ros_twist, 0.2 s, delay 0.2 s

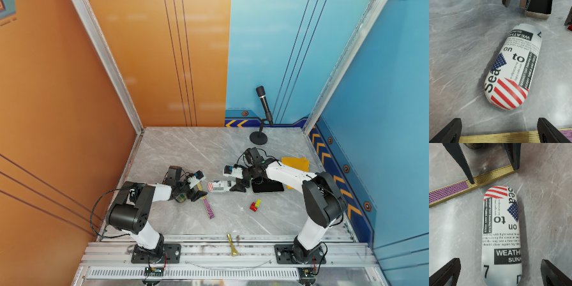R 301 -29 82, 7 64 -76, 100 -3 6, 82. L 294 122 38, 31 -77 -56, -93 -37 1, 77. Camera -133 54 880, 65 1 -76, 0 -100 0

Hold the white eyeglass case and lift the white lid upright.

right_twist: {linear: {x: 0.004, y: 0.015, z: -0.037}, angular: {x: 0.02, y: -0.01, z: 0.02}}
right_gripper: {position: 0.083}
left_twist: {linear: {x: 0.000, y: 0.000, z: 0.000}, angular: {x: 0.00, y: 0.00, z: 0.00}}
left_gripper: {position: 0.078}
